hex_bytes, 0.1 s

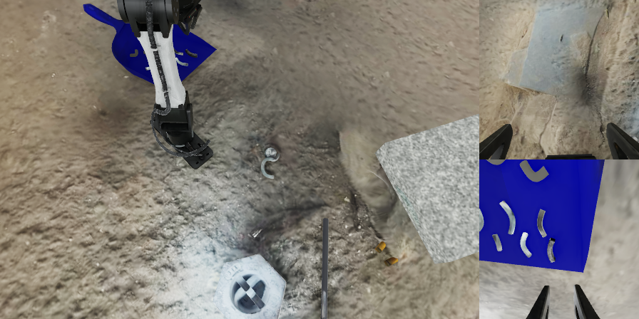R -148 676 701, 0 100 -1, 51 1 86, 23. L 219 464 -416, -34 89 -30, -68 -1 74, 94. Camera 772, 0 92 39, 100 0 0

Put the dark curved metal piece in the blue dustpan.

7FB8027FA800800800C19800800800800800800000
